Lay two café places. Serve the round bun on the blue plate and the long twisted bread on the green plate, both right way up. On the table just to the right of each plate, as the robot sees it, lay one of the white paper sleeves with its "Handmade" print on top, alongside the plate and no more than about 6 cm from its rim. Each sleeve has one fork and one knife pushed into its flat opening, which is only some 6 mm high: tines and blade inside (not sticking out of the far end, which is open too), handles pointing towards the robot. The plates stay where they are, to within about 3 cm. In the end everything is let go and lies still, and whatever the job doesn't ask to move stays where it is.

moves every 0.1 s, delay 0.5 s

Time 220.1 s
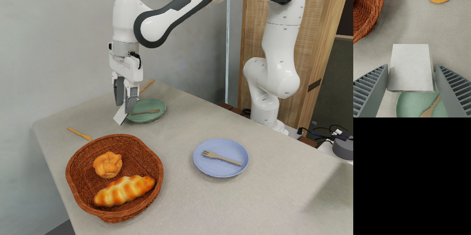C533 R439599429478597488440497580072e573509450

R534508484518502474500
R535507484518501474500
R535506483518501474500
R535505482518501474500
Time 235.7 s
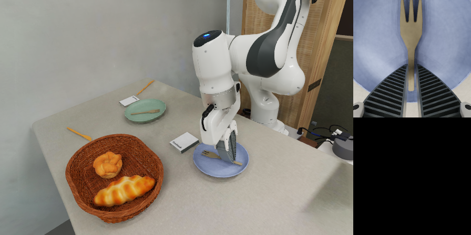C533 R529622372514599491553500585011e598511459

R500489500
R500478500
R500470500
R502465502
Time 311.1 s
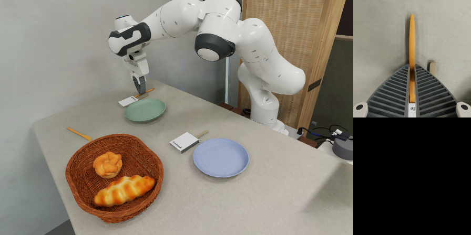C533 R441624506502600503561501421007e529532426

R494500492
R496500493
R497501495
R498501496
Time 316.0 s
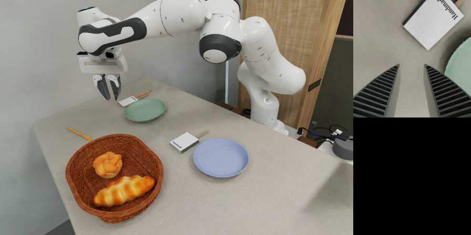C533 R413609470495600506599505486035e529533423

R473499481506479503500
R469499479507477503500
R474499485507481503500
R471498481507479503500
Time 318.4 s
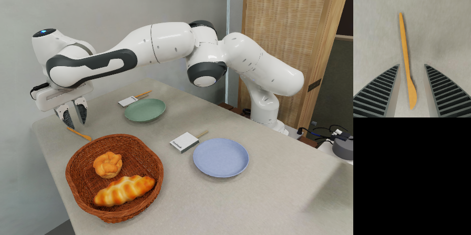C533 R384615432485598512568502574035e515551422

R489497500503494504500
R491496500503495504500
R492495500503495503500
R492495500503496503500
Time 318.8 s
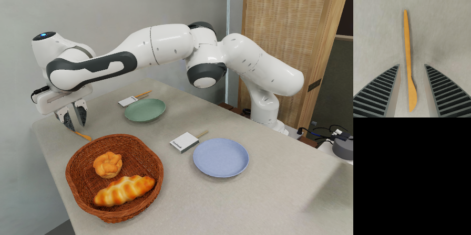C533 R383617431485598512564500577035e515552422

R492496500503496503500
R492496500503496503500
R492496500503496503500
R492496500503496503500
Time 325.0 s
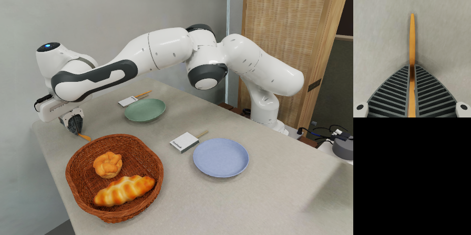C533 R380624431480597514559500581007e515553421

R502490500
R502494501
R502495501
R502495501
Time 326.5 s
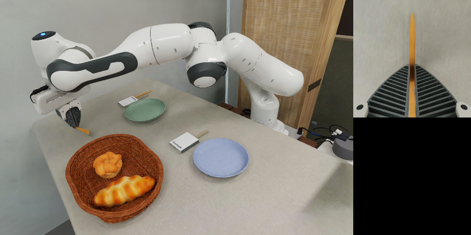C533 R381615432481597515559499581007e515552423

R499502497
R499502497
R499502497
R499502498
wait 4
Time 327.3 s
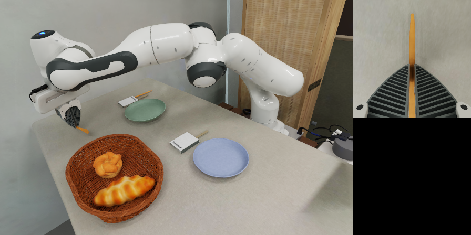C533 R381615432481597514559500581007e514552423

hold
R503495500502495499507
R506489500503489498500
R512484500504481496500
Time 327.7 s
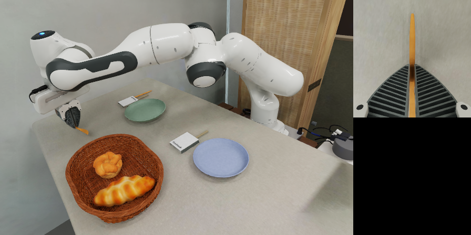C533 R380615431481597514559500580007e514552423

R518480499504476494500
R526481498503473493500
R531483496503471493500
R537489495503470492500
R542496494502470492500
R544500494502470491500
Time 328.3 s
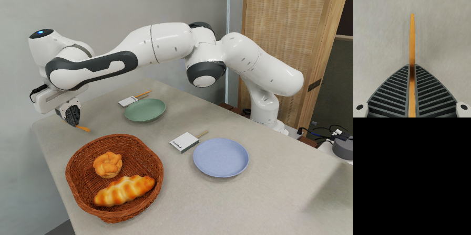C533 R381613432482597516552496585007e515551423

R545503494501469492500
R543504495501469493500
R543505495500469494500
R543505495500469494500
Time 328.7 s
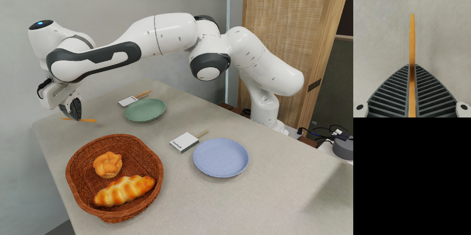C533 R386607433484597518528487595007e518546423

R544506494499469494500
R544506494499469494500
R543506494499469494500
R543506494499468494500
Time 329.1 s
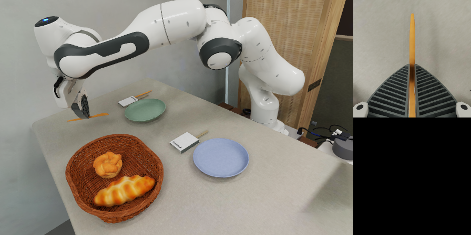C533 R397606432488598518500481598007e526538422

R543506494498468494500
R543507493498468494500
R543507494498469494500
R542507493498469494500
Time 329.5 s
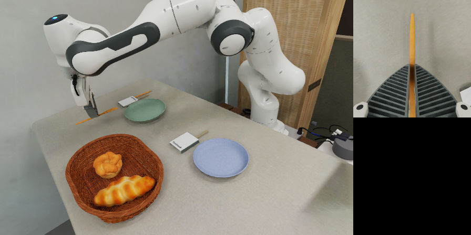C533 R406606432491598518472480594007e533530423

R542507493498468495500
R542508493497468495500
R542508493497468494500
R543509493497468494500
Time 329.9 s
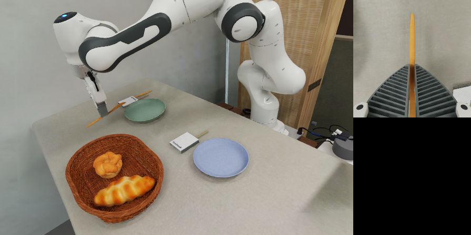C533 R416606432494598518446481582007e541523426

R542509493497468494500
R543509492496468494500
R543509492496468494500
R544509492496468494500
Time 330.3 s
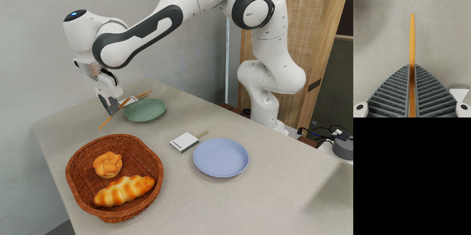C533 R426605432496598519424485563007e548518431

R544510492496468494500
R545510492496468493500
R545510491495468493500
R546510492495468492500
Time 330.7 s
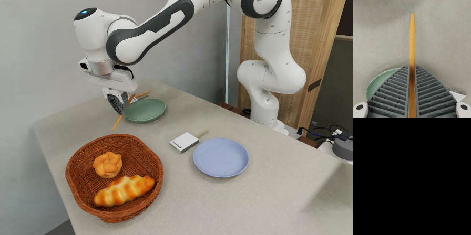C533 R435605433498598519409491540007e554514437

R547510492496468492500
R548510492496468491500
R549510492496468491500
R549510492495468491500
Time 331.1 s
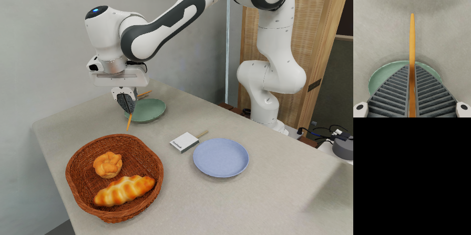C533 R444605432499598519401497513007e561511443

R549510492495468491500
R549510492495468491500
R549511492495468491500
R548511492495468491500
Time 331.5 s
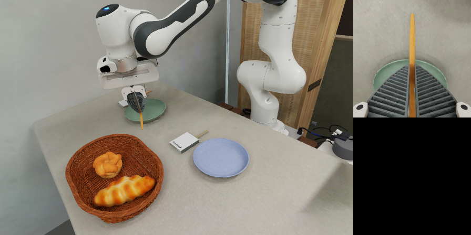C533 R454605432501598518401504485007e567510450

R548511491494468491500
R548511491494468491500
R548511491494468491500
R538511491494476493500
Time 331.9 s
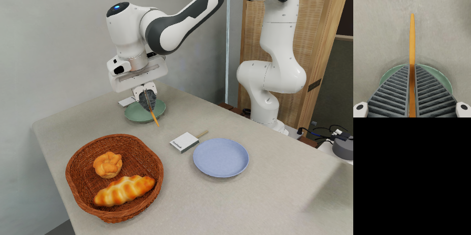C533 R464605432504598518410511459007e573509456

R536512491494477494500
R534512491494478494500
R534512491495478493500
R529512491495482494500
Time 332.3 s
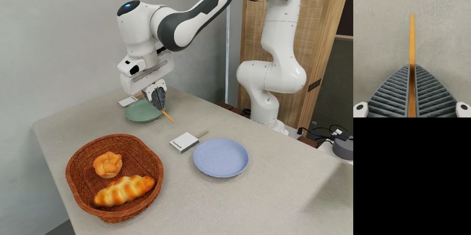C533 R473605432506598518425517436007e578510463

R527512491495484495500
R525512491496485495500
R525512491496485495500
R525512490496485495500
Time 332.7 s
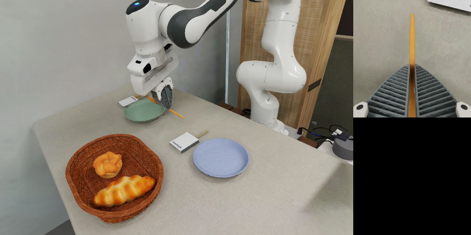C533 R480604432507598518439518423007e582511469

R524512491496486495500
R524512491495486495500
R522512491495488496500
R519512491496490496500
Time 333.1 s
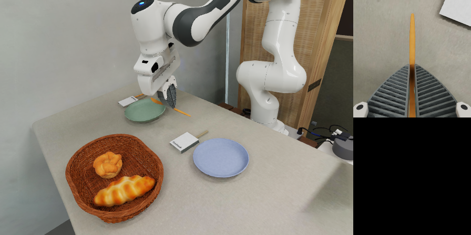C533 R484604432508598517448519417007e584512472

R517512491496492497500
R515512491497493497500
R514512491497493497500
R514512490497493497500
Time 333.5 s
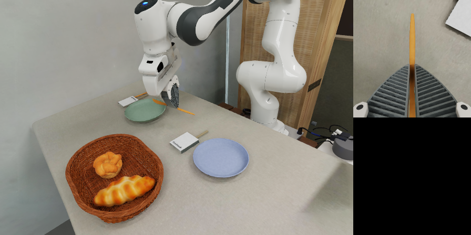C533 R487604432509598517456520413007e585512474

R514512490497493497500
R514512491497494497500
R514512491496494496500
R514512491496494496500
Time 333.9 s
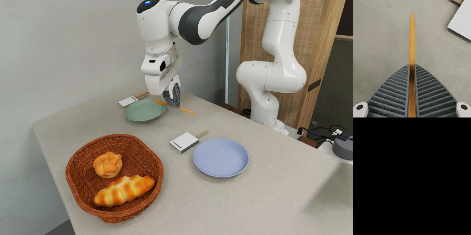C533 R488604432509598517458519411007e586513475

R514512491496494496500
R513512491496494497500
R513512491496494497500
R512511491496495497500
R510509492496496497500
R509509492497496498500
R508509492497497498500
R508509493497497498500
R508509493497497498500
R508509493497497498500
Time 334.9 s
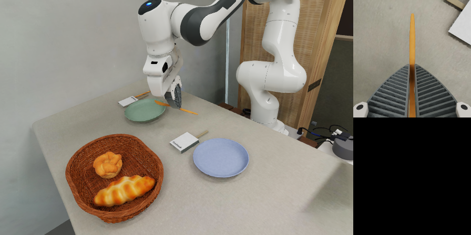C533 R489605431509598517460520410007e586513476

R508509493497497498500
R508508493497497498500
R506507493497497498500
R504505494497498499500
R502504495497499499500
R501503496497499499500
R501503496497499499500
R511503495497491497500
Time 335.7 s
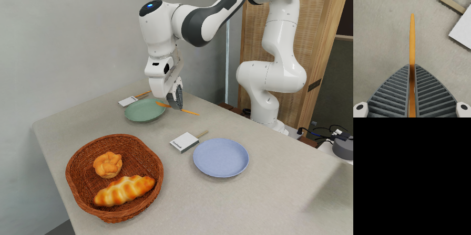C533 R491606431510598517462520410007e586513476

R521503495496483495500
R530503495495477494500
R535502496495474493500
R537501498494473493500
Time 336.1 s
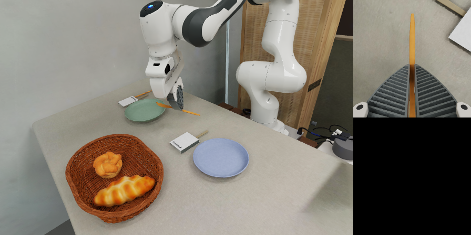C533 R491607431510598517463520409007e586514477

R536500499495472493500
R536500500495472494500
R535501500495472494500
R535501499495472494500
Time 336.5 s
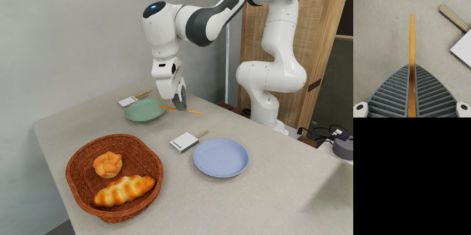C533 R496607430512598516478519404007e587515480

R535501499495472494500
R532505499495472494500
R529510500494472495500
R524517500494472495500
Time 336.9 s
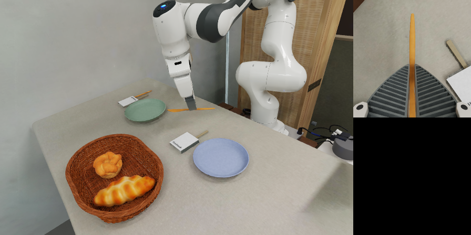C533 R506607429516598515505515401007e590519488

R521523501494473494500
R515527500495479495500
R510528500496485496500
R505523498497490498500
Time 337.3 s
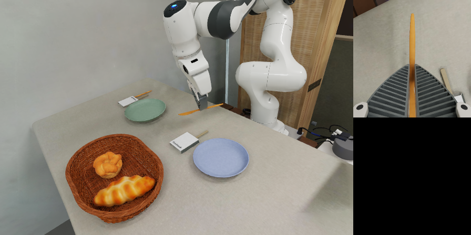C533 R515608429518597515533509406007e591524495

R501520495497494499500
R499517494497497500500
R497514494498498501500
R496513494
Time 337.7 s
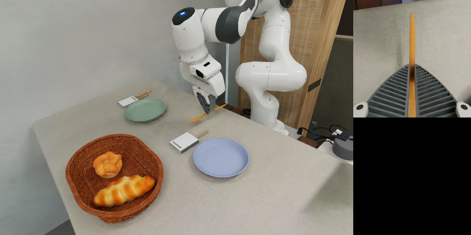C533 R521614430520597516555503416007e591528501

R496512494
R496512495
R496512495
R496512495
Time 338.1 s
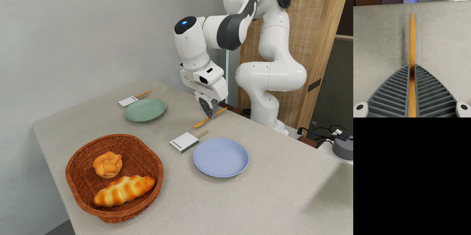C533 R523619430521596517560501420007e590529502

R496512495
R496512495499500500500
R496510495
R496508496
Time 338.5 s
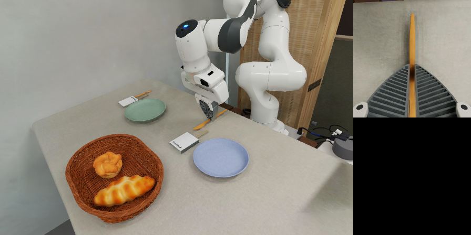C533 R523621430520597517560501420007e590529502

R495506496
R495506496
R495506496
R495505496
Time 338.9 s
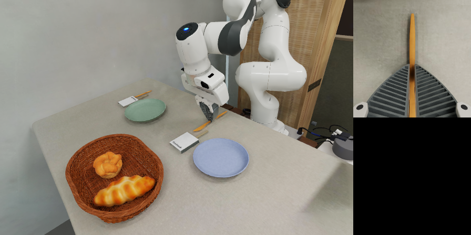C533 R523623430520597516560501420007e590529503

R495505495
R495505495
R495505495
R495505495
R495505496
R496505497
R497504498
R497503499
R498503499
R499498499
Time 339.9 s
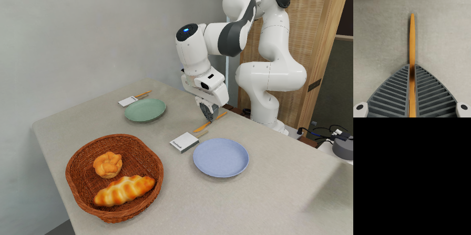C533 R523623429520597516560500420007e590529503

R500492500
R499492498
R498492497
R497494494
R497495493
R497496494
R497497495
R498498496
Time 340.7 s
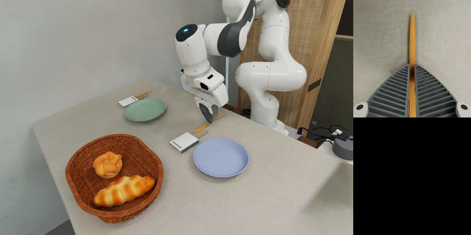C533 R522624429520597515560500420007e589529502

R498498496
R498497496
R498497496
R499497496
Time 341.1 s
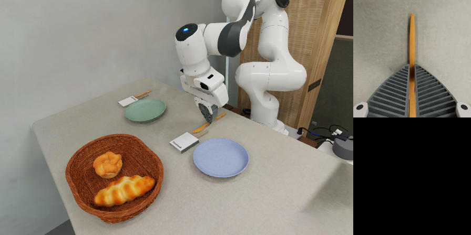C533 R522623428519597516561501421007e589529502

R499497496
R499497496
R499497496
R499497496
